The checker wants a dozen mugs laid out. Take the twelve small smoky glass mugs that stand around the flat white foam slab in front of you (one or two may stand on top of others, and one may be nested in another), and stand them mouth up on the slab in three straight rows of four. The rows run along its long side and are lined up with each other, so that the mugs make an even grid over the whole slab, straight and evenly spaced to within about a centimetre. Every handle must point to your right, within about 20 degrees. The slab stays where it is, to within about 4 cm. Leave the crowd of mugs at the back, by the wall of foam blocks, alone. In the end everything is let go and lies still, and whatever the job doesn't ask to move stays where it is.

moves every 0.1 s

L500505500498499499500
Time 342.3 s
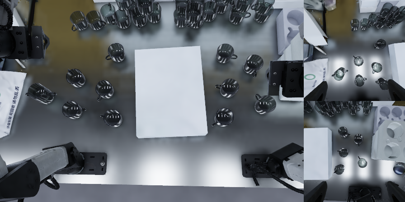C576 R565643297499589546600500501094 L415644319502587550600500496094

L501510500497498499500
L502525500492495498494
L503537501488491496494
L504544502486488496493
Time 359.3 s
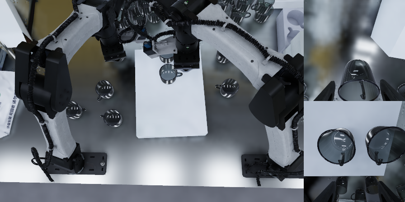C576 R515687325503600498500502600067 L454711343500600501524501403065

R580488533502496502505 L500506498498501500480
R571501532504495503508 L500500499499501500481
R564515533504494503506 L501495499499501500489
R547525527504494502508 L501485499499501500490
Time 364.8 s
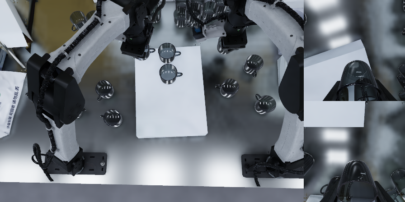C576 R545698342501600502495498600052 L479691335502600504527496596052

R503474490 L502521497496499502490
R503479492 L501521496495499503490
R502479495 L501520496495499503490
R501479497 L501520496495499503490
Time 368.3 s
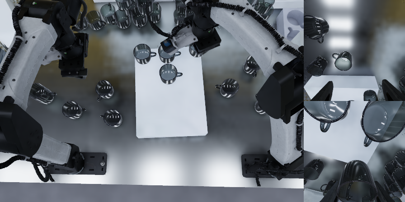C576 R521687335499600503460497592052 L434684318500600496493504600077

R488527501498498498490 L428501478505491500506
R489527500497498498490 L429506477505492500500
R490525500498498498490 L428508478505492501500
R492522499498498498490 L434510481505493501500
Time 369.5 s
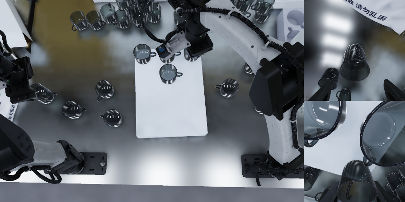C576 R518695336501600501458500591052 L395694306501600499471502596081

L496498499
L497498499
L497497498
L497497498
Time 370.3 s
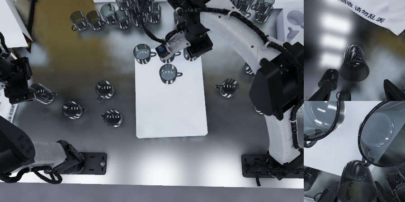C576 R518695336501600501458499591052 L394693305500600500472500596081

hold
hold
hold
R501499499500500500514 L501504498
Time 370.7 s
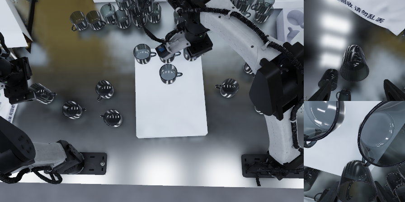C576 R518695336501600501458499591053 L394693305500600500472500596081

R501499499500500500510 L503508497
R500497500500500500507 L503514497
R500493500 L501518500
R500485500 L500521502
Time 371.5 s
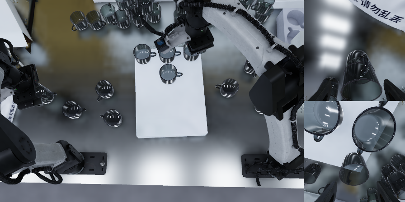C576 R517686336499600503463497593062 L395702304500600501472499596081

R540471489497539499500 L499507504
R557478488497556499504 L500506502498499500494
R565478487500566500500 L501505501498499499494
R565481487502572500508 L501505501498500499490
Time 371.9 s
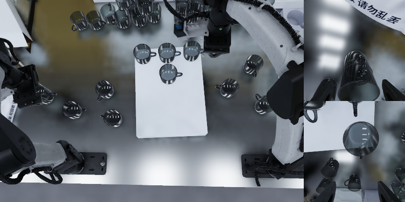C576 R535683333504600497515503599067 L395703304499600502472498596075

R561484491504574501506 L501505500497500499493
R557496497506575501508 L501505500498500499477
R557506498506575501506 L500504500498500500480
R552520499506571501508 L501499499499499500481
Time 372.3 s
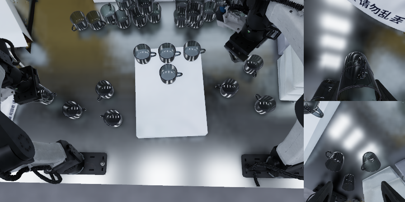C576 R556686328504600493579502562077 L395704304500600500472500596052

R547528503508566500505 L502496496499499500489
R532529507509551501500 L503490495499499500490
R521527512510537501500 L503484494499500500491
R509516515511521501500 L502475496
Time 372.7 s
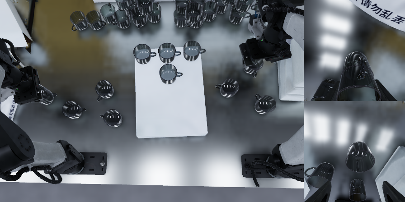C576 R567699326503599490599499516080 L395703304501600500471501596051

R502507516510511501500 L500465499
R500498515509506501500 L499464502
R500495512508503501500 L500468501
R500494508506502501500 L502479496
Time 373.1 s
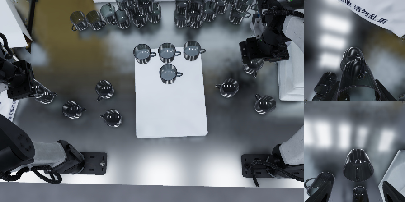C576 R567701328502600495600499510080 L394696306500600501471499596051

R501494506505501501500 L503485494
R501493505505501501500 L503488495
R501493505505501501500 L502488496
R501493504504501501500 L501488497
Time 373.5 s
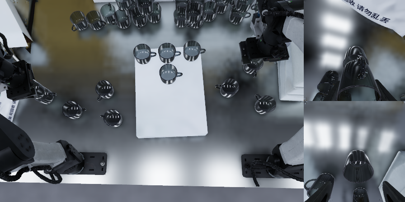C576 R567701329501600497600499509080 L395696305501600499471501596051

R501493504503501501500 L501488498
R500496502 L501490499
R500498502 L501492499
R499498501 L501495499
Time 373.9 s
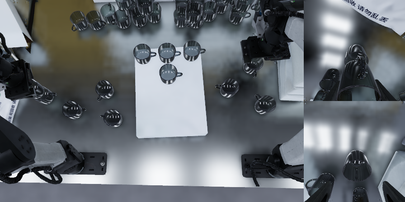C576 R568700329501600498600499508080 L395693304501600499471501596051

R499498501 L500497499
R499498501
R500498501
R500499501
R500499501
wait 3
R500504502 L506496500501506501490
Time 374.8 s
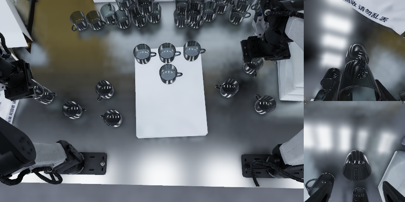C576 R568700329501600498600499508080 L395693304500600499471501596051

R500510502 L513491500501512501490
R500521502 L532492498501529500490
R500532500 L547495495499543500490
R501536496 L562501492498557500490
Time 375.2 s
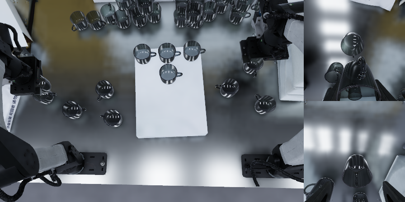C576 R568703330501600501600499508080 L406688306498600504501496600051

R501535497 L570507486495565500490
R501527498 L572510483494570500490
R500523498496499499500 L571510484494571500490
R500520495496499499495 L570510485495571501490
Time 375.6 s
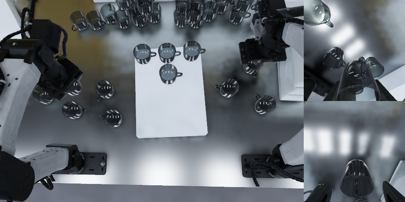C576 R568706331500600504600499508080 L431688304500600504568497574051

R501519493495499499495 L569510486496571501490
R500519492494499499490 L568510487496571502490
R501518492494499499493 L568509490496571502490
R500516492495499499477 L570508496497571502490
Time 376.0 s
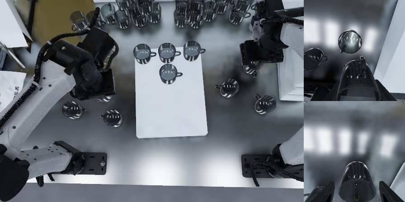C576 R568709330501600501600499508065 L454689299500600502600499507051

R500510494496500500480 L571506498499571501490
R500501498499500500481 L572506498499572501490
R499497500500500500489 L573507499499573501490
R500490500500500500490 L573508500499573501490
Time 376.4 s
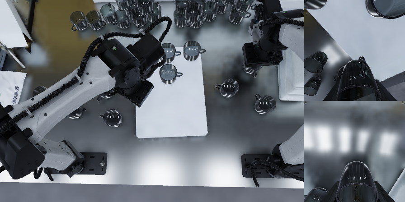C576 R568710330501600499600499508052 L478688298501600502578500438051

R500483500500500500490 L571509498499572501490
R500473500 L557510497499561502490
R500463500 L544512496498552503490
R499454501 L522518497498534504490
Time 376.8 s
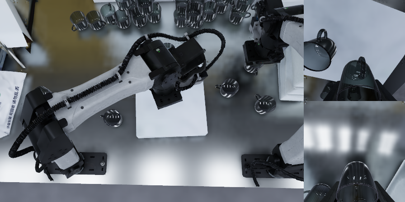C576 R568706330501600498600499508052 L497688298503600503530502405051

R500449498 L510523498497522504490
R500445496 L502527499497512503490
R500444494 L501531500497507503490
R500450492 L501532500497504503490
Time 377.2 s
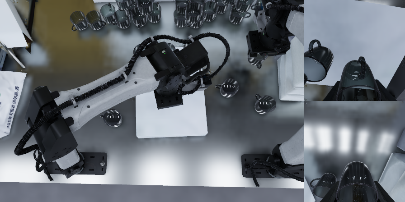C576 R567695332501600499600499508052 L498690297502600502519502402051

R501459490 L502529501497503502490
R501469489 L504525501498503501490
R501476491 L503522501498503501490
R500478494 L502521500497502502490
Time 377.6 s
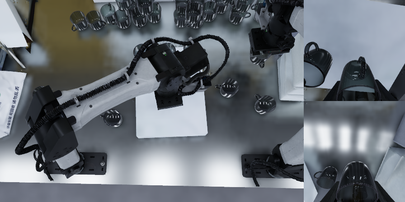C576 R568692330501600497600499508052 L498692298502600502518502402051

R500479496 L502520500497502502490
R500479498503499500490 L502520500497502502490
R500479498503499501490 L501518499497502502490
R500482499503500501490 L501511499
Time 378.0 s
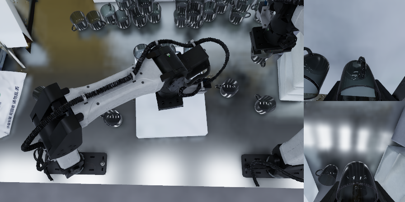C576 R568688330501600498600499508052 L498696298500600501516501401051

R500488498 L502504499
R500496498 L502500499
hold
R500502500
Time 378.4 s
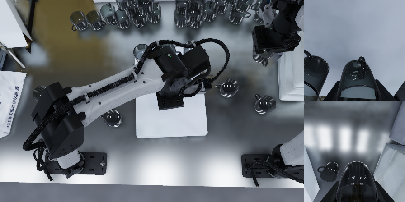C576 R568686329501600499600499508052 L498697298500600501515501401051

R500502501
R500502501
R500502501
R500502501
R500502501
R500502501
R500502501
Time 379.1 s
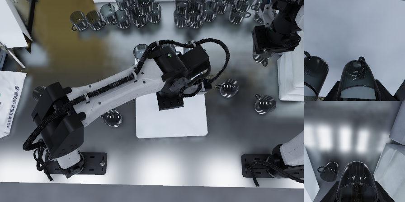C576 R568686329501600499600499508052 L499697298500600500515500401051

R499502501
R500502501 L499500499500500500514
R500502501 L499500500500500500512
R499502501 L499497500500500500508
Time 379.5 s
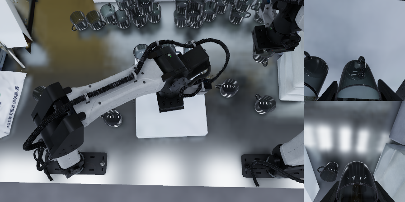C576 R568686329501600499600499508052 L499697298500600500515500401063

R499502501 L499494500
R499502501 L499486499
R499502501 L499478499
R492502499500493500490 L494466501500499500500
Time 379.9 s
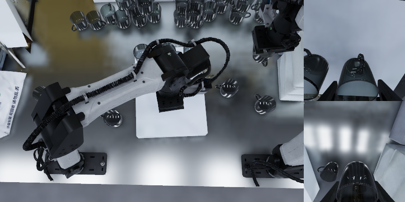C576 R568686329501600499600499508052 L499695298500600500515500401063

R485502497500487500490 L487457503500498500500
R465502491500468500490 L465460507500495500500
R446502485500452500490 L445463510500492500500
R430502478500436500490 L427471513501490500505
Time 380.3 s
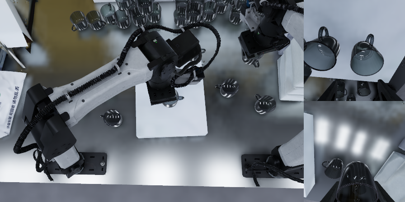C576 R557686327501600500592499538052 L490686301500600500522500403063

R426502475500429499490 L418479512501490500505
R427502475500426499490 L416494511500491501508
R427502477500424499490 L418504512500491501505
R436504484500433499490 L426519512501493500508
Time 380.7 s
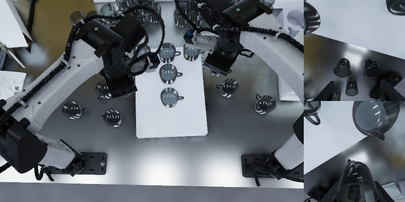C576 R532686319501600501542499591052 L462686305498600497538498408072

R446506487500442499490 L435529514503495499506
R466513492499461499490 L455532515505498498508
R479519497499475499490 L472531516507501497506
R486521502500487499490 L490521515509503497500
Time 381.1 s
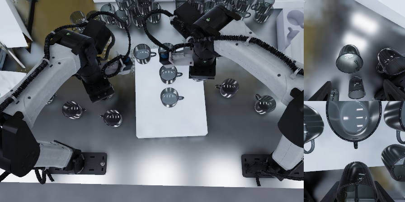C576 R522690316501600501505499600052 L446698306498600493544495410081

R487522504500492500490 L498513513508503497500
R489519501500495499490 L501503512508502498500
R492517498499496499490 L500498510507501498500
R495513496499496499490 L499497507505501499500
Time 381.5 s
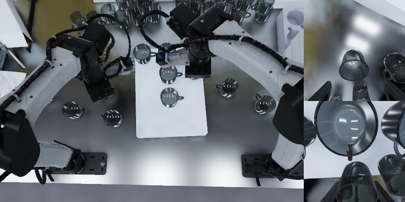C576 R519693319500600503502498600052 L446701308499600497542498409081

R497511495499497498490 L498497505504501499500
R497509494498497498490 L498496504504500499500
R498509494498497498490 L498497503503500500500
R498509493498497498490 L498496502
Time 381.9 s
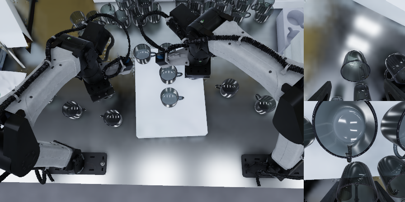C576 R519693319500600503501497600052 L446701308500600498542498409081

R498508493498497498490 L498496502
R499508494498498498490 L498497501
R500505496 L499499501
R501502499
